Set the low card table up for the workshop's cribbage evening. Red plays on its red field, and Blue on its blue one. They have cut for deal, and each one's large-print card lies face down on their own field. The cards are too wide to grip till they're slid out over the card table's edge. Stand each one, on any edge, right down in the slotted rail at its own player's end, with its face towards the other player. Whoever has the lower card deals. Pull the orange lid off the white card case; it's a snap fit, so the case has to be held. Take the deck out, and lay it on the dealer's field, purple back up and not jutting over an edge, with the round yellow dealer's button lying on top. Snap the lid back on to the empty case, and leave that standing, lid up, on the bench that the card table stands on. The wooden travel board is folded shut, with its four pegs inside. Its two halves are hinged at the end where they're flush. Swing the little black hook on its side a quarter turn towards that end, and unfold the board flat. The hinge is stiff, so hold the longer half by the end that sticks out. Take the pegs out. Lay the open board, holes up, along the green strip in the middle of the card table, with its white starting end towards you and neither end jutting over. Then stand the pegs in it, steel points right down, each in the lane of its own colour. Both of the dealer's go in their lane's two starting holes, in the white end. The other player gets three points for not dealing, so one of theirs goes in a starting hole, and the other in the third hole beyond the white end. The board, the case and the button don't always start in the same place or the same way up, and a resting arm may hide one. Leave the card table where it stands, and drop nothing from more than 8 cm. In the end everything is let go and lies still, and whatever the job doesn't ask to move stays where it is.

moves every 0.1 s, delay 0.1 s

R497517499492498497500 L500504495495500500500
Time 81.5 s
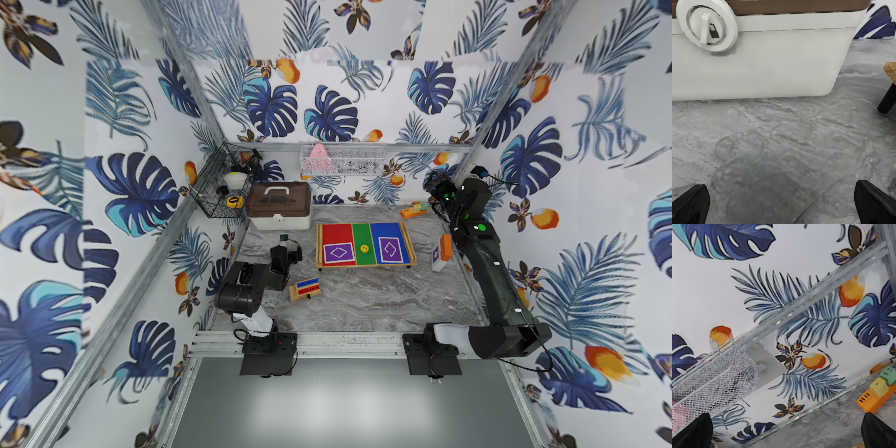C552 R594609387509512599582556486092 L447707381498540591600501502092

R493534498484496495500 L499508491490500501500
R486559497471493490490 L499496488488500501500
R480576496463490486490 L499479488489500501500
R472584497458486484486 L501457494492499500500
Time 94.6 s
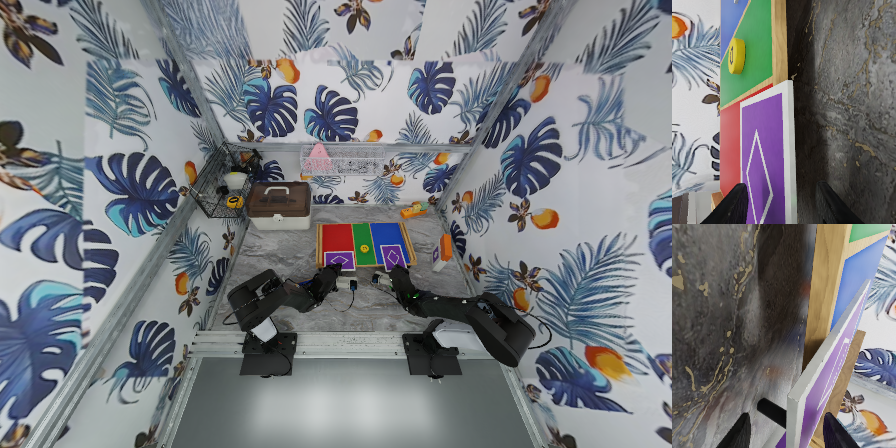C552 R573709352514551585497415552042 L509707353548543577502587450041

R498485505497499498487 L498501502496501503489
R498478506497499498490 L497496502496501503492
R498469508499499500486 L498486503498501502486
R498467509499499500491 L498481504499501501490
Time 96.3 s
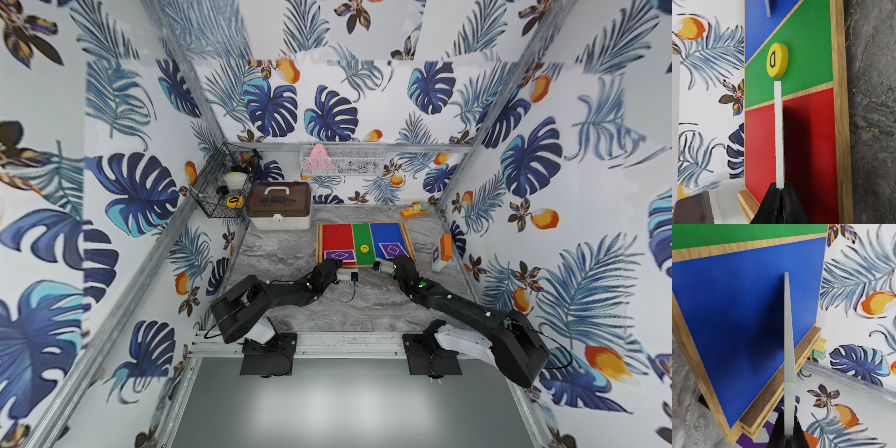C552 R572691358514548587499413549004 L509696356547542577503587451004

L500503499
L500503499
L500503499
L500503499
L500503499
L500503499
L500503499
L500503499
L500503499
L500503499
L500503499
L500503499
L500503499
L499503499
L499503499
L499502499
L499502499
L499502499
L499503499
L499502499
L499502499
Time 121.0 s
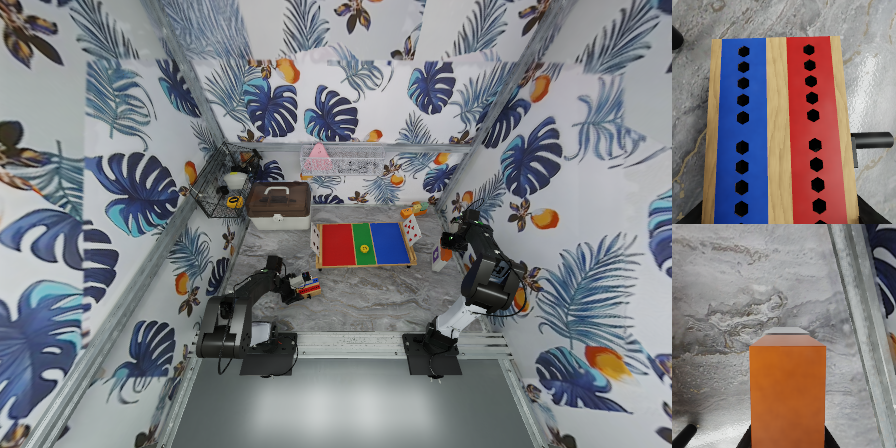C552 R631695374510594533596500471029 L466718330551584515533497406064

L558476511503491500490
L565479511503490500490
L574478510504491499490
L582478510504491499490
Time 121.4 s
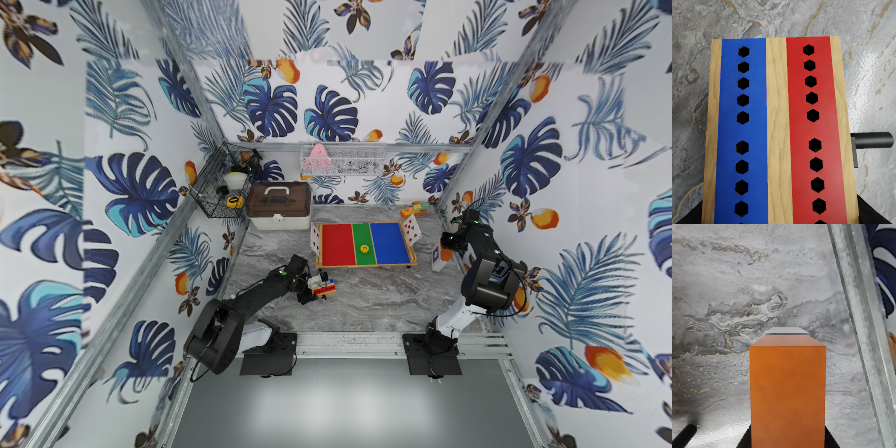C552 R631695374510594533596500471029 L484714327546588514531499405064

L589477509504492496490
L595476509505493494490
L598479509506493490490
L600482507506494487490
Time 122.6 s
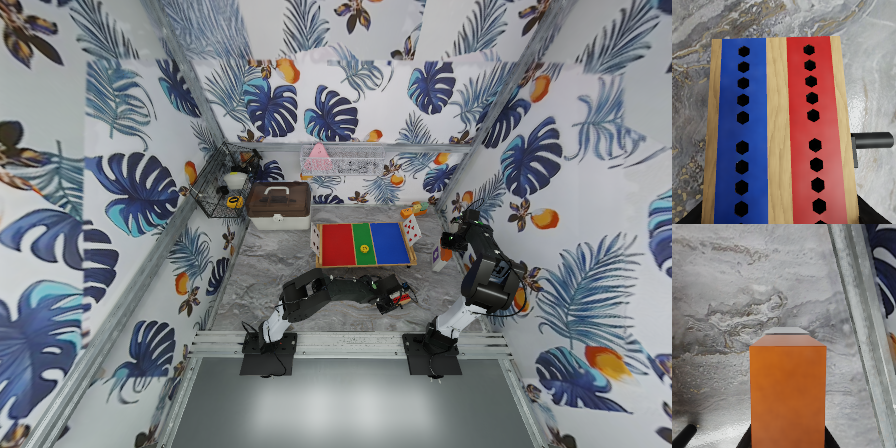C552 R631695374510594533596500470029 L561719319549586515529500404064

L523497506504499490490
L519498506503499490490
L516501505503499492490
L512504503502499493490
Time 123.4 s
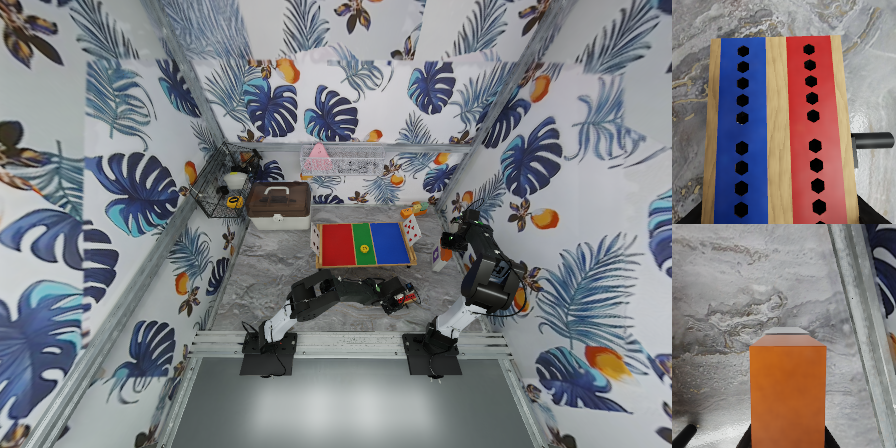C552 R631695374510594533596500470029 L567722321555582517530500405064

L502505500501499498527
L502505500501499498527
L502505500501499498523
L500506499
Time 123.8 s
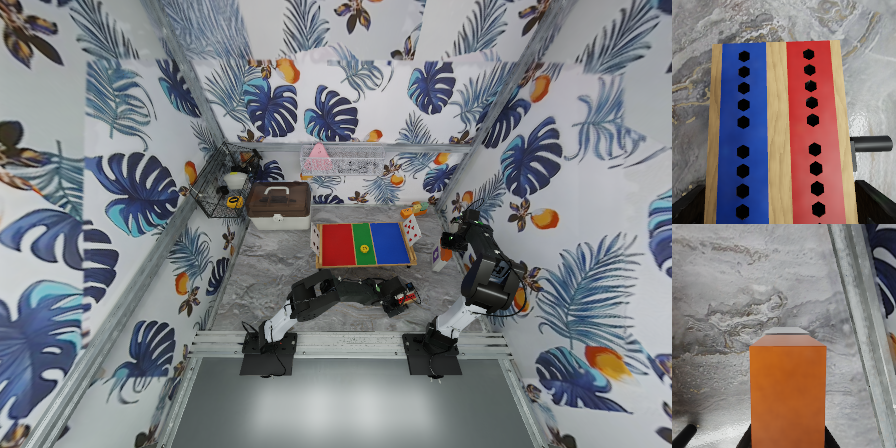C552 R631695374510594533596500470029 L568722321556581518530500405090

L499507499
L499505499
L500502500
hold
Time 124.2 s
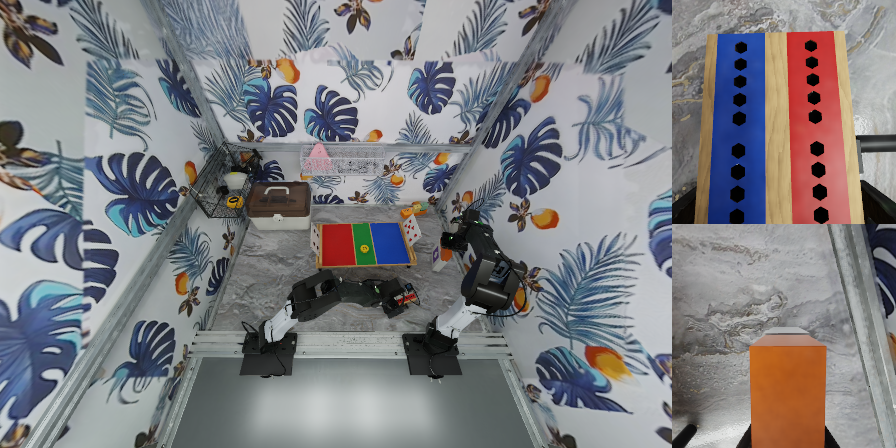C552 R631695374510594533596500470029 L568724321556581518531500405090

hold
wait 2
R498496496498500501490 L494497498499500502500
R496492492496499501490 L489494496499501504500
R492474497500496500490 L480481493498501505500
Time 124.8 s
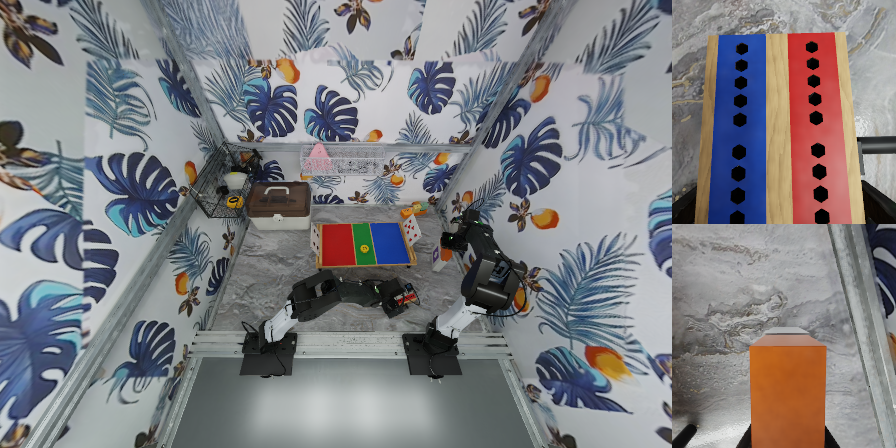C552 R631695374510594533596500470029 L568724321556581519531500405090

R488456502503492499490 L473466490498501506500
R479431513513484494490 L475443491499501502500
R472409526523478490490 L485423495501502495500
R462394528532472487490 L494419501505503485500
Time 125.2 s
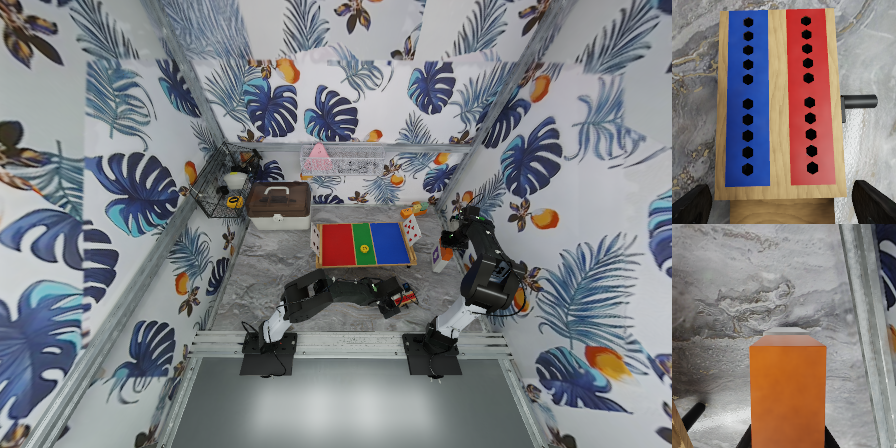C552 R627687374508594532598498479029 L561713319553583518531500405090

R456383525536469486490 L497424505507504478500
R451382518537466485490 L487443508508505474493
R449384513537465483490 L481456510510506470493
R443392504536462483490 L470462512511507468492
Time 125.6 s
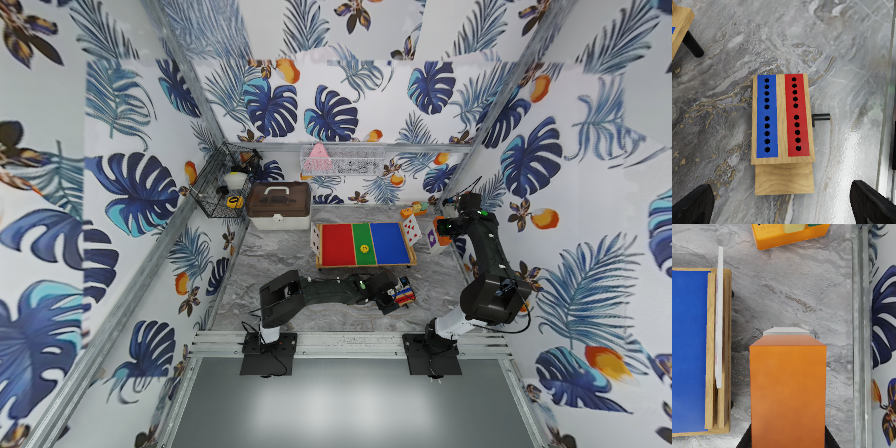C552 R612662379504583556599489509029 L556700319568570521529500404083

R437397497535460482490 L468459512512508466495
R431407484532458483490 L467453509514509464493
R427414474530456484490 L467449508516510462495
R426429459525455487490 L465452506516510464493
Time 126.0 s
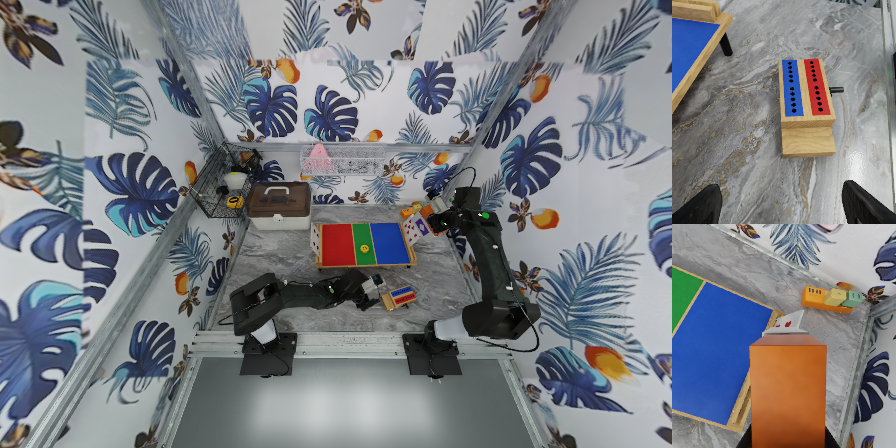C552 R592646375489572568586472544029 L539699323583551523527499404075

R428442449521455490490 L464456505516510466495
R433460440515455492490 L466462504515508470494
R437474436511455493490 L467468503515507474500
R445494440506456492490 L473480504510504483500
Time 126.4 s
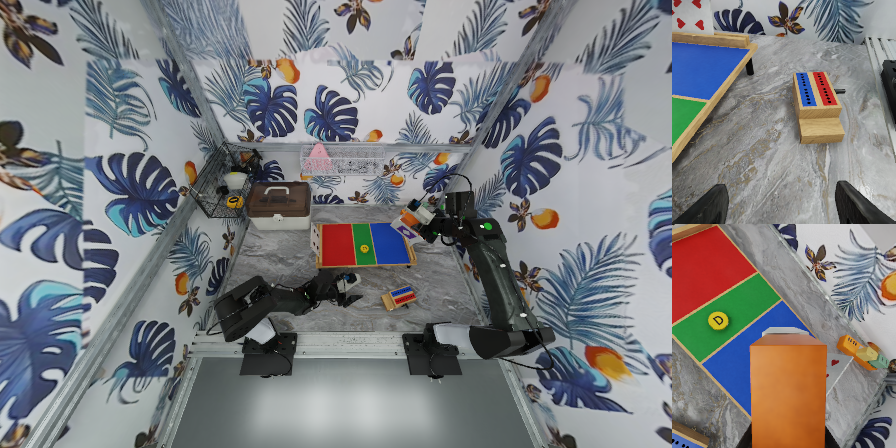C552 R571640358466572560556464575029 L524698326592530525527498404067

R452511445501457492490 L478494506506502491500
R461532458496460490490 L489495503504502495500
R468545470493463489490 L496494500504503496500
R474556482491465489490 L501489498505504496500
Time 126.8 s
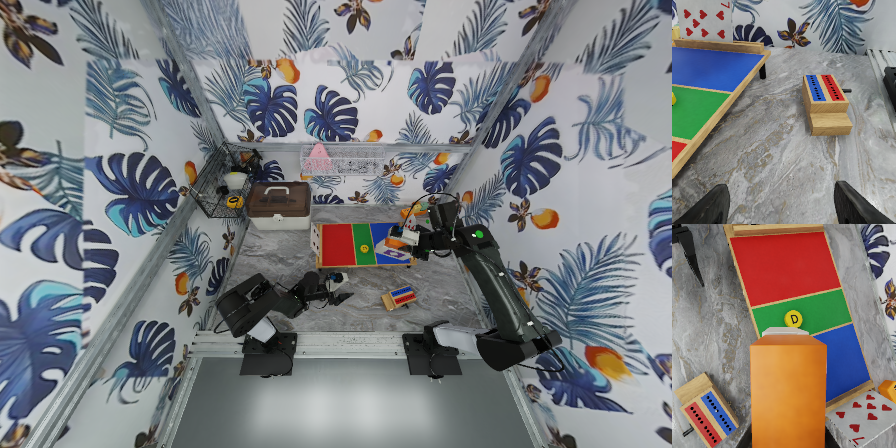C552 R559650344456582538523469592029 L518700328593525527528498404067

R477563490489468489490 L502489499504503496500
R482564493489471491490 L501491500504503497500
R485562493489474492490 L501492500503502498500
R489549496493480496490 L501494500503502498500
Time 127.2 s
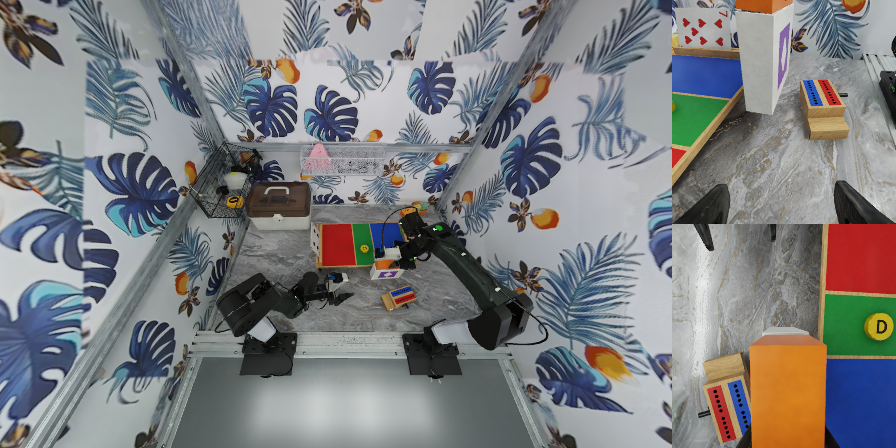C552 R555676339464593505491491599029 L519698327594523526527499404067

R491538498496486499490 L501495500
R493523499500491502490 L500496500
R493514500502495504490 L500498501
R494508499502496504490
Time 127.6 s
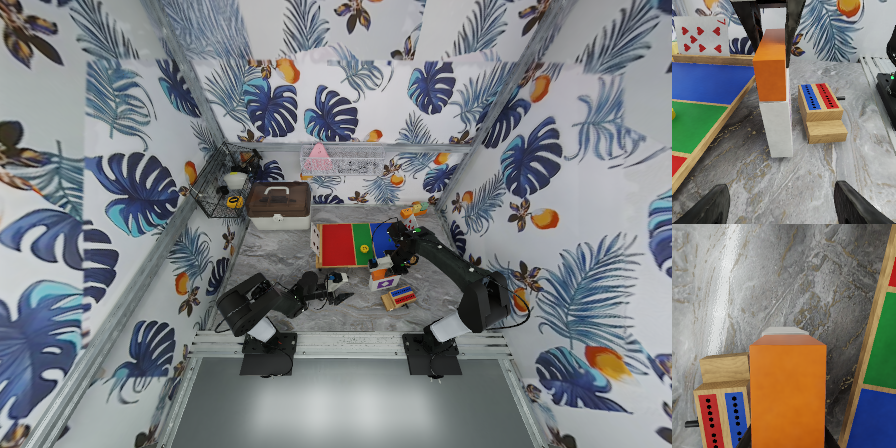C552 R554691338470595493479501598029 L519697327595521525525500403067

R495507497501497504490
R496505495500497503490
R496504494500498503490
R498504494500498502490
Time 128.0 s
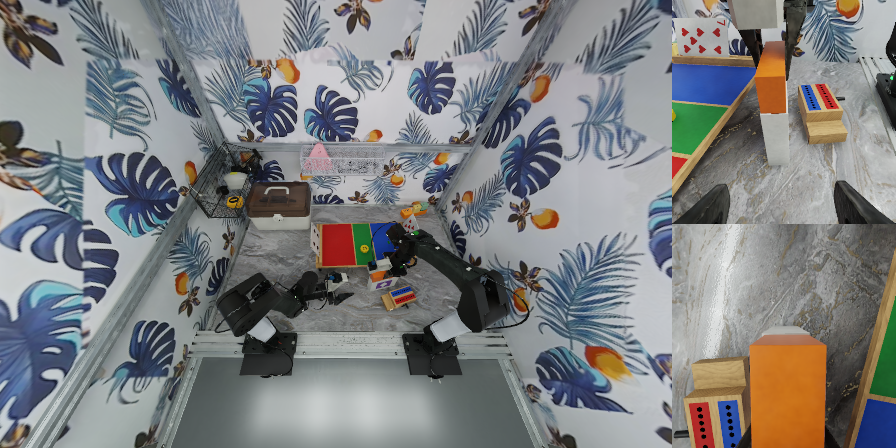C552 R553694338468595493478500598029 L519697327595520525525501403067

R499504493
R499504493
R499504493
R499504493498498500490
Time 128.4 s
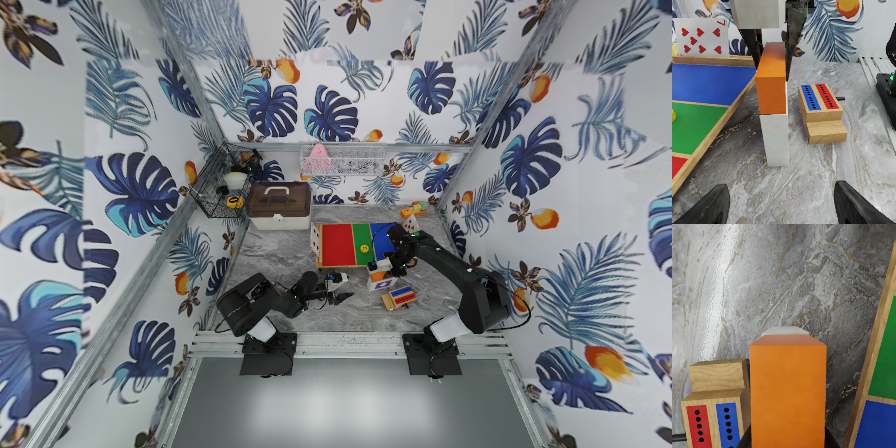C552 R553694338467594494478499598029 L519697327595520525525501403067

R499504493498498500490
R499504493498498500490
R499504493498498500490
R499504493498498500490
R499504493498498500490
R499504494498498500490 L504496504502499498500
R499504493498498500490 L509493507504497496500
R499504494498498500490 L520501511504497496500
R499504493498498500490 L529507513503497496500
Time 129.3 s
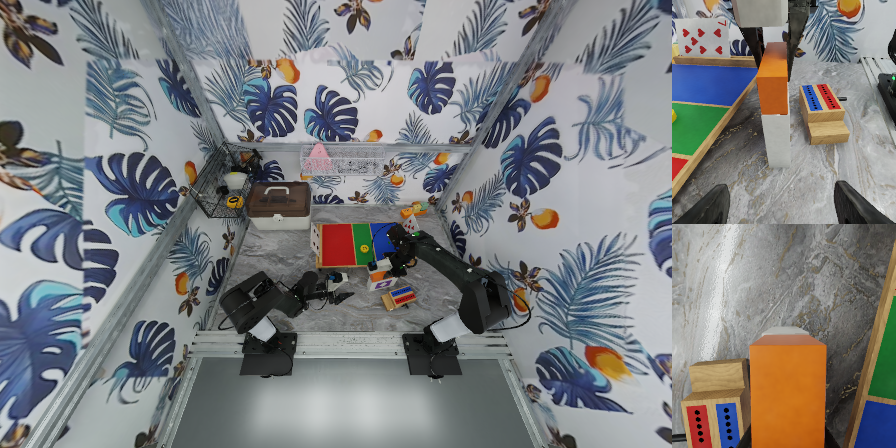C552 R553694338467594494478499598029 L520698328595520525526501403067

R499504493498498500490 L532518509500499498500
R499504494498498500490 L529522505498500500500
R499504494498498500490 L518512502
R499504494498498500490 L510502501
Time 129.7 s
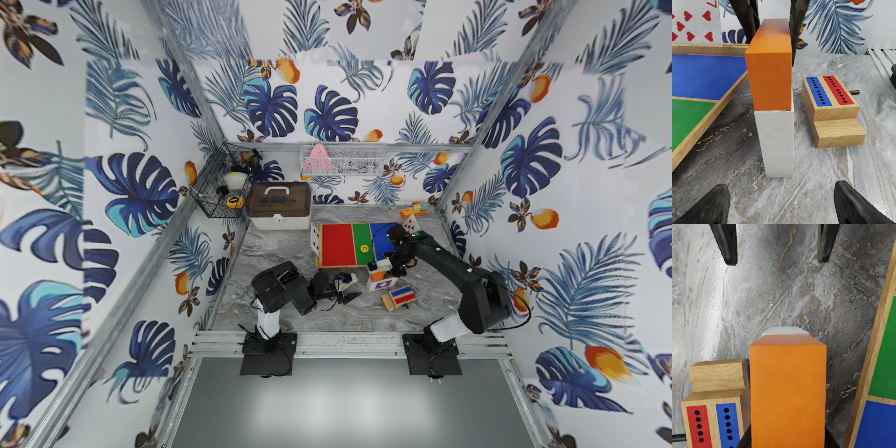C552 R553694338467594494478499598029 L529706330594522524525501403067

R499504494498498500490 L504494500
R499504494498498500490 L503495500
R499504494498498500490 L503497499
R499504493498498500490 L503497499
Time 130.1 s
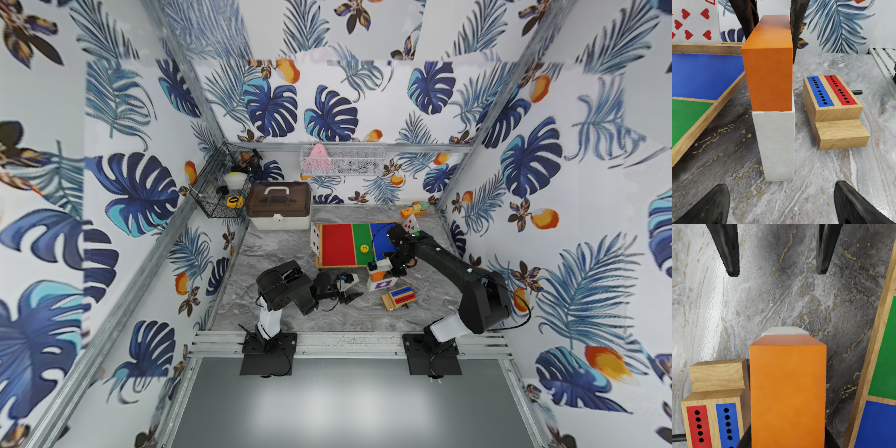C552 R553694338467594494478499598029 L530707331594522525525501403067

R499504494498498500490 L502497499
R499504494498498500490
R499504494498498500490
R499504494498498500490
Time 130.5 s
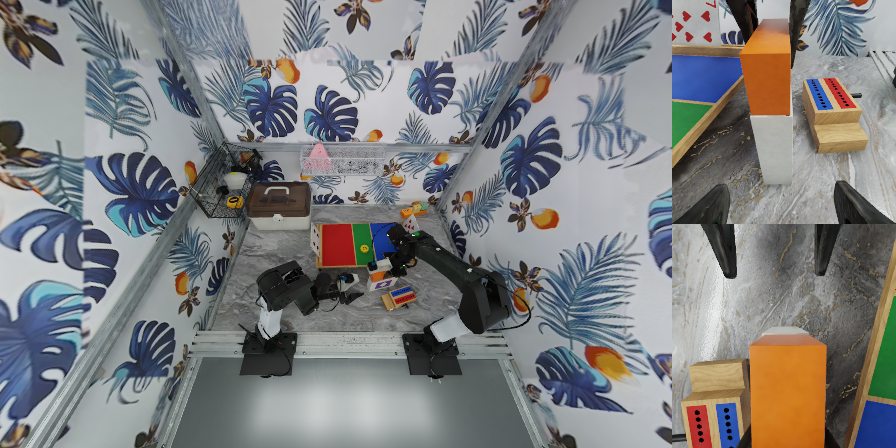C552 R553694338467594494478499598029 L530706331594521525526500403067

R499504494498498500490 L502500501
R499504494498498500490 L504500502
R499504494498498500490 L508503504
R499504494498498500490 L511507506
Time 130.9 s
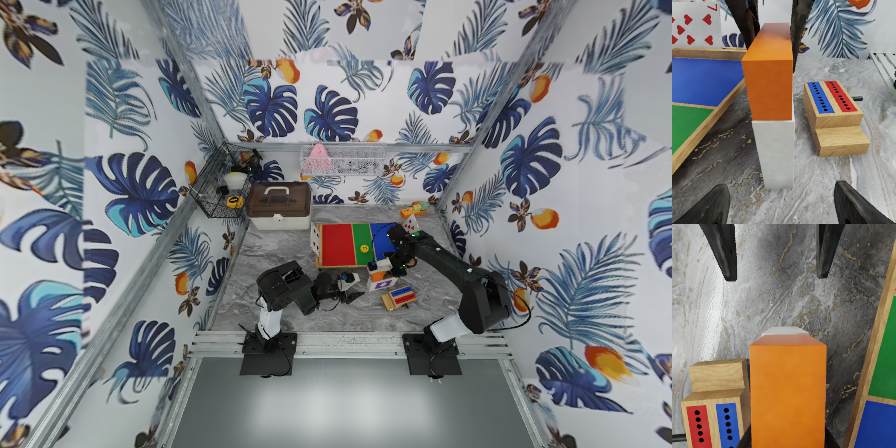C552 R553694338467594494478499598029 L532705331595519526526501403067

R499504494498498500490 L514512506
R499504493498498500490 L516513506499499502500
R499504494498498500490 L516513506
R499504494498498500490 L516514507
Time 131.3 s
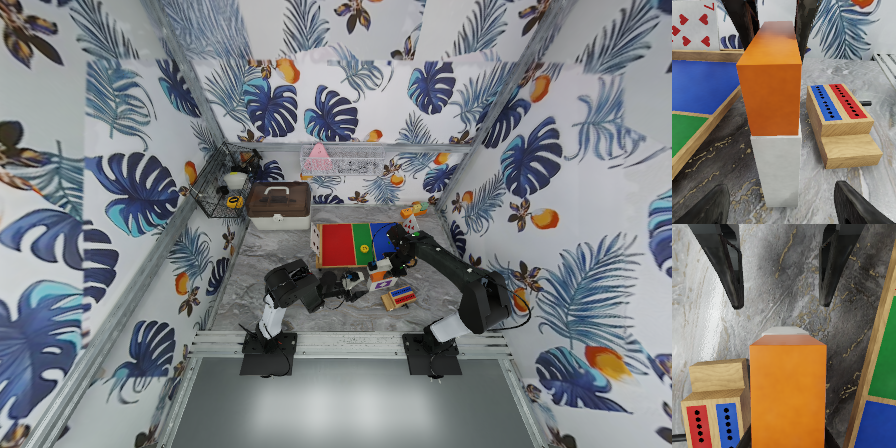C552 R553694338467594494478499598029 L537707333595519525526501403067

R499504494498498500490 L515515507
R499504493498498500490 L515515506498499502500
R499504494498498500490 L512513504
R499504494498498500490 L509512503
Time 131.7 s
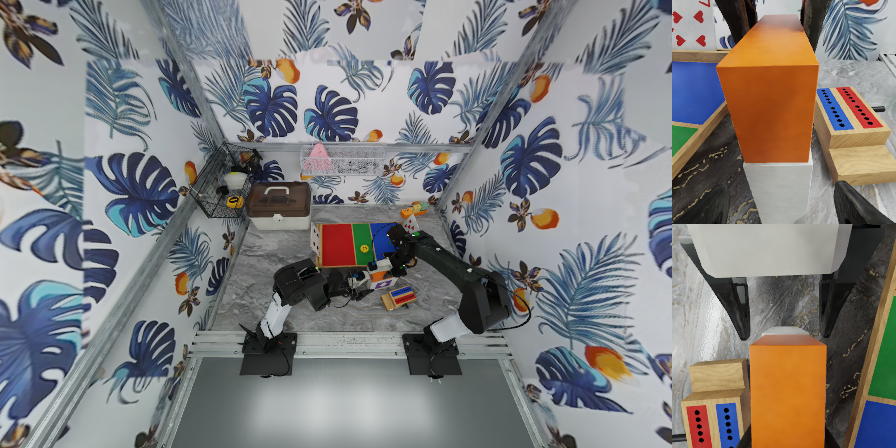C552 R553694338467594494478499598029 L542709335595519526526501403067

R499504494498498500490 L504511501498500502500
R499504494498498500490 L500511500498500503500
R499504494498498500490 L499510499498500503500
R499504494498498500490 L498510499498500503500
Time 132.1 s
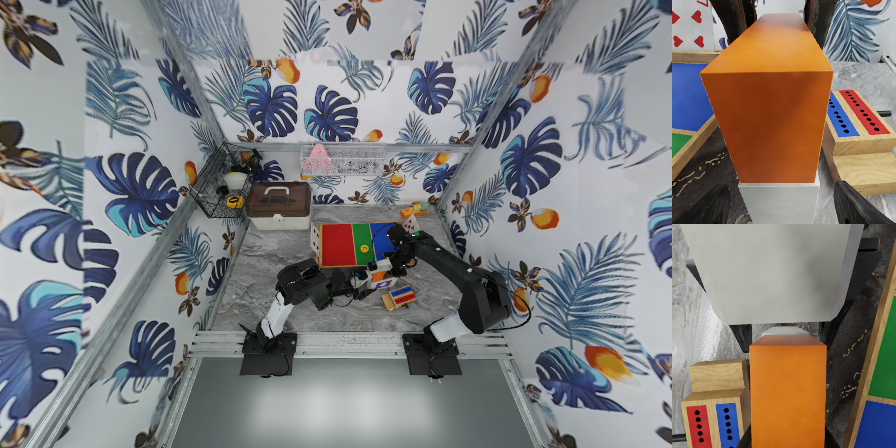C552 R553694338467594494478499598029 L544710336595518526526501404067

R499504493498498500490 L498510499498500503500
R499504493498498500490 L498510499498501503500
R499504494498498500490 L498509499498501503460
R499504494498498500490 L499508499498500502460
R499504494498498500490 L499505500499500501460
R499504493498498500490 L499503500499500501468
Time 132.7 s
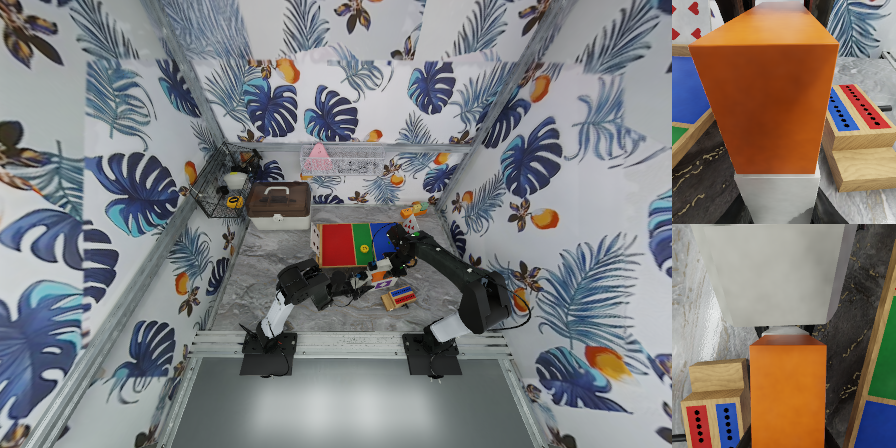C552 R553694338467594494478499598029 L544711336595520526526500404032

R499504493498498500490 L499503500499500501469
R499504493498498500490 L500503500499500501469
R499504494498498500490 L499503500
R499504493498498500490 L499503500
R499504493498498500490 L500503500
R499504494498498500490 L500503500
R499504493498498500490 L500503500
R499504493498498500490 L500503500
R499504493498498500490 L500503500
R499504493498498500490 L500503499
R498502494498498501490 L496513497497500505490
R497501495499498502490 L492523495494500508490
R494497497500498504490 L481541488489499516490
R491493499501497506490 L472560481483499523490
R489488502503497507490 L461577472478499530490
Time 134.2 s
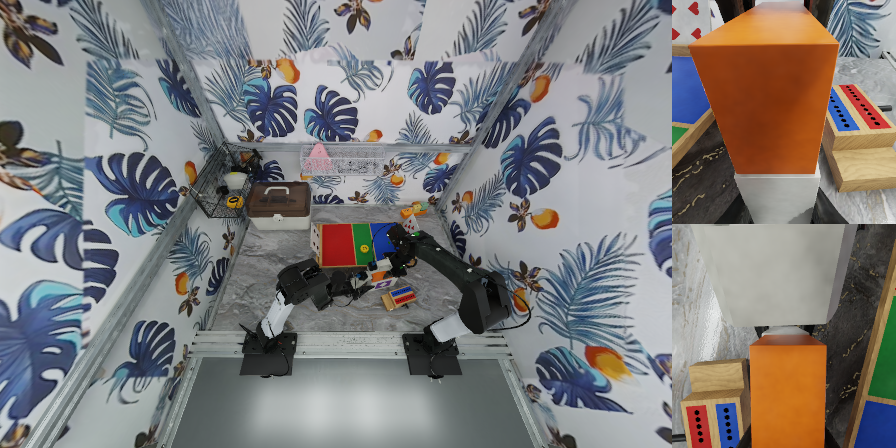C552 R553694338467594494478499598029 L544711336595520526526500404033

R486483504504497509490 L450596465473499537490
R485479505505497510490 L442610459469499543490
R485475506506498510490 L433626452465499549490
R489470502504498508490 L430633450463499551490
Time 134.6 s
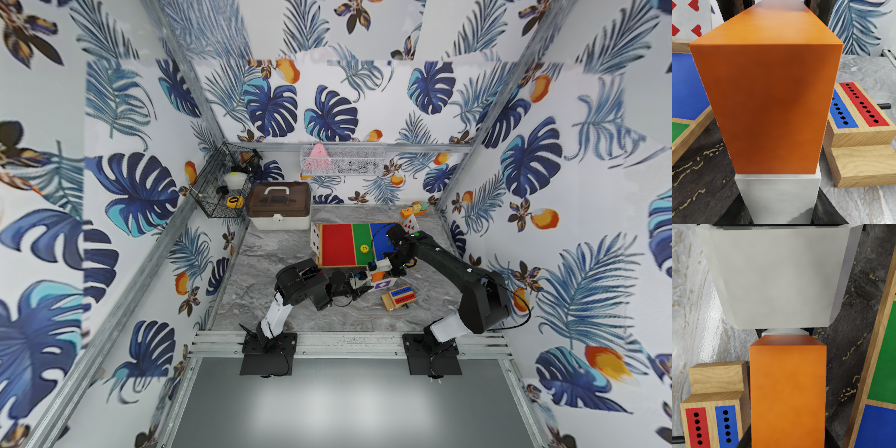C552 R552694338467594494477498597029 L543711336594522526527500404032

R492466498502498507490 L426640447461499553490
R497459493499499503490 L429636450463499551490
R502456488496499500490 L432632452464499549490
R504460487496499499490 L443614458470499541490
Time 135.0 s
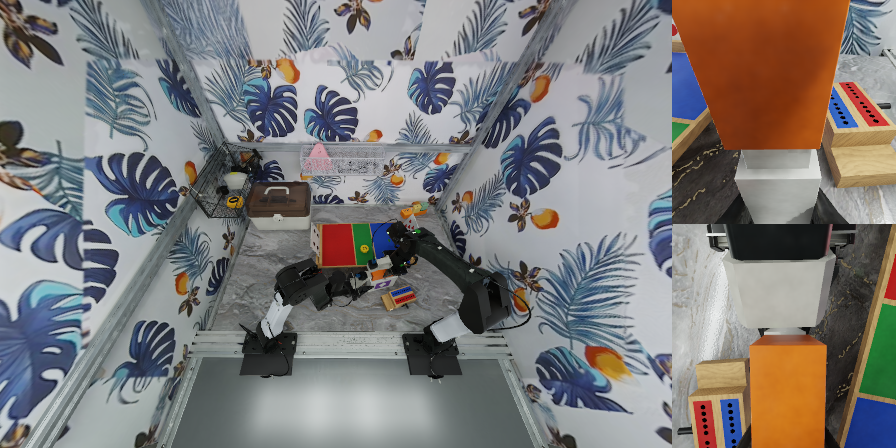C552 R552689339467594494477498597029 L543711336594522526527500404032

R507468485494499497490 L453593465476500533490
R505476489496500498490 L466564474483500523490
R503483493498500500490 L478542484490500514490
R502490494 L489523490495501507490
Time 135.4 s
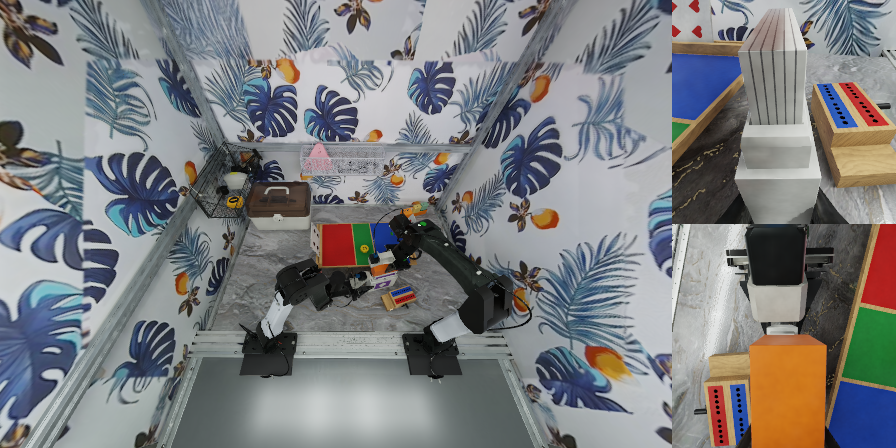C552 R552680339467594494477498597029 L543711335594521526527500404032

R501492494 L499503498500501500490
R501492494 L503503501500501500490
R501492495 L506502503500501500490
R501492495 L505502502
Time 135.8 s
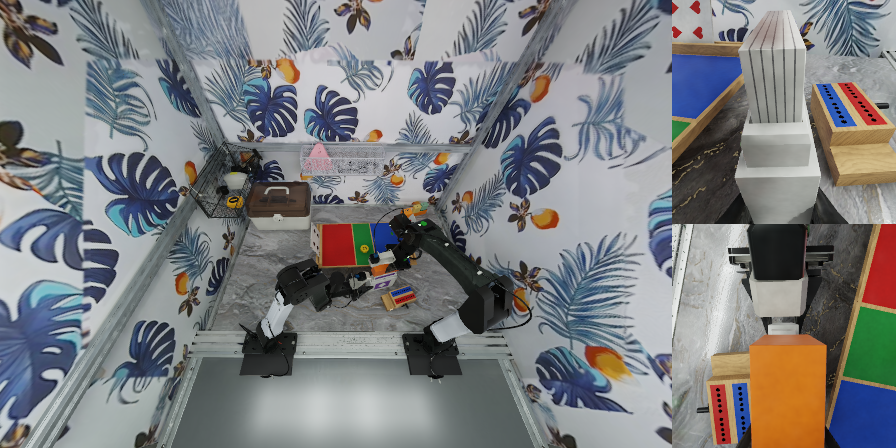C552 R552680338467594493477499597029 L543711335594520526527500404032

R501492495 L502503500
R501494496 L500503499
R500496496 L500503499
R500497497 L500503498
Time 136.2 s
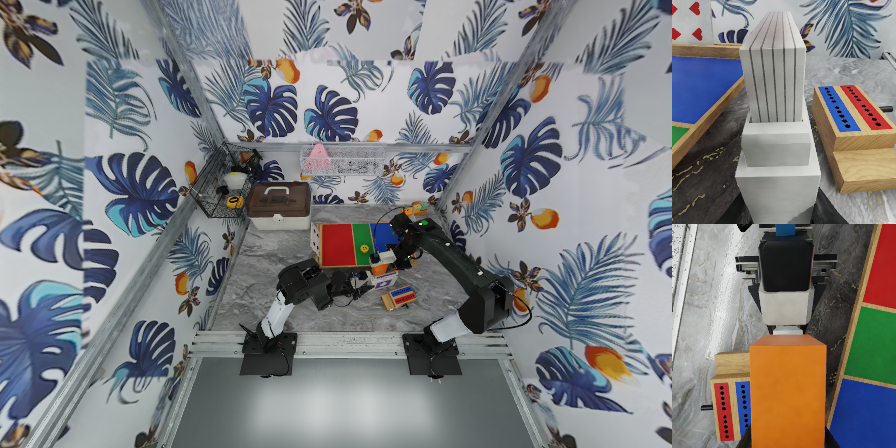C552 R553679338468594493477500597029 L544711336595520526527500404032

R499497498 L500503498
R499497500 L499503498
R499498500 L499503499
R499498500 L499502499
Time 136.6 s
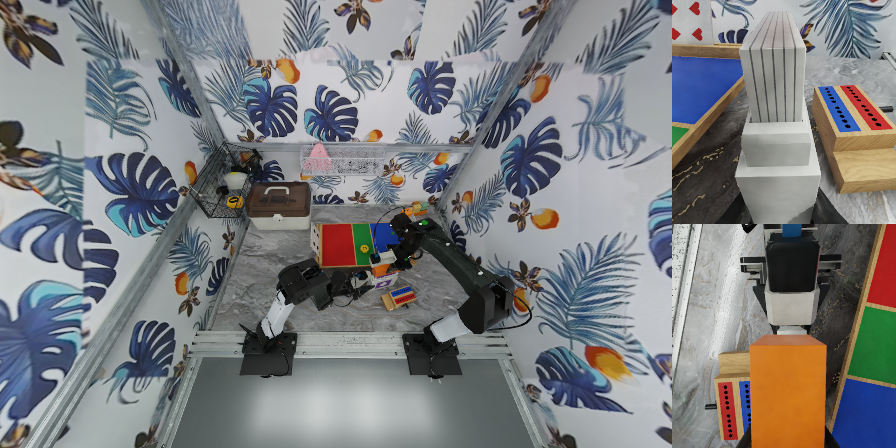C552 R553678337468594492477501597029 L544711336595520526527500404032

L499502499
L499502498
L500502498
L500502498
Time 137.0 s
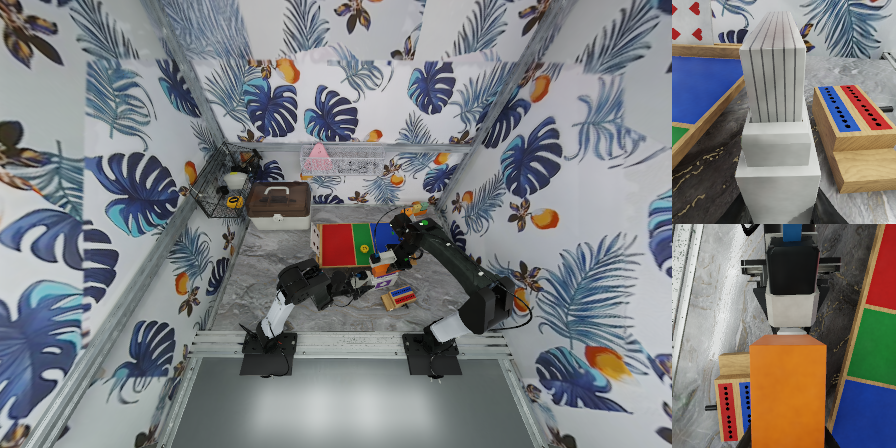C552 R552678337467594492477500597029 L544711336595520526527500404032

L499502499
L499502499
L499502499
L500502499
L499502499
L499502499
L499502499
L500502498
L500502498
L500502499
hold
R503498506499504499490 L500501499500500500533
R506495512497509498490 L500501499500500500533
R513488534498520498490 L495498497500501500528
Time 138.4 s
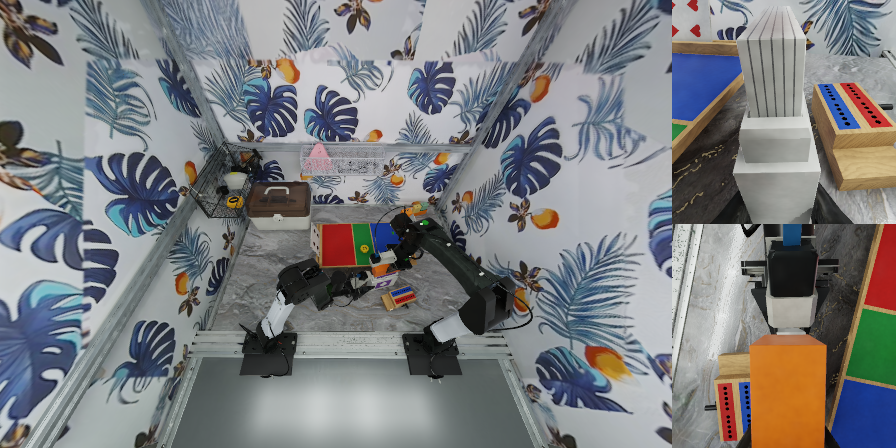C552 R553676338466594494478499598029 L543715335594526524526497403063

R520487552497529498490 L493484499504501496500
R530495568498536499490 L481475495504500496500
R537502576499538499490 L471467495504499497500
R541514569498535499490 L466454497505497496500
